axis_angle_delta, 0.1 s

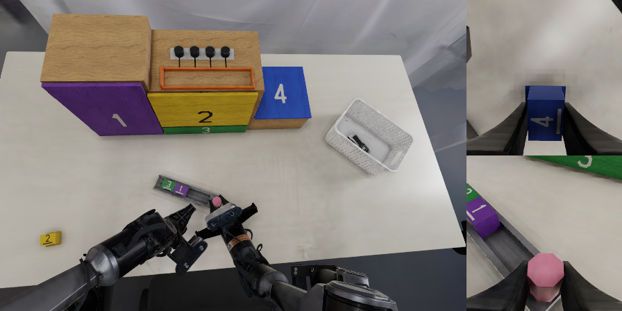R 221 -25 40, 76 32 -57, 40 -92 1, 24. L 149 93 47, 0 0 -100, -69 73 0, 25. Camera 150 -6 707, 29 -10 -95, -5 -99 9

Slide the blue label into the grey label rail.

right position: -0.1 0.0 -0.2; rotation: -0.73 0.66 0.18 0.9; gripper: 0.0
left position: 0.1 -0.1 0.7; rotation: 0.79 -0.03 0.62 0.2; gripper: 0.0
